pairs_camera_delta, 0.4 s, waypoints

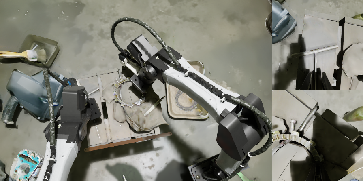R 11 -31 787, -27 20 94, 65 -68 33, 9. L -167 51 762, 1 -22 98, 93 -35 -9, 20. Camera 1094, 1 -28 -96

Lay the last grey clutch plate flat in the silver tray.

R: position x=+3 y=-1 z=-1 rotation rx=+0.4 ry=+0.5 rz=-0.1 grip=-9 | L: position x=+4 y=-11 z=-31 rotation rx=-0.2 ry=-0.4 rz=+4.4 grip=+1
